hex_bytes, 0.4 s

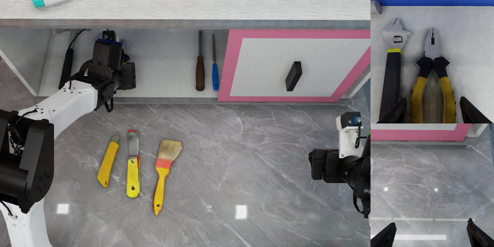R 337 758 262, 0 82 57, 100 0 0, 92. L -193 811 533, 1 74 67, 100 -1 0, 70. Camera 879, -1 91 42, 100 1 0

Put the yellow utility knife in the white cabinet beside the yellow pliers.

80080080080080080007579B7F65C27E68887E145F
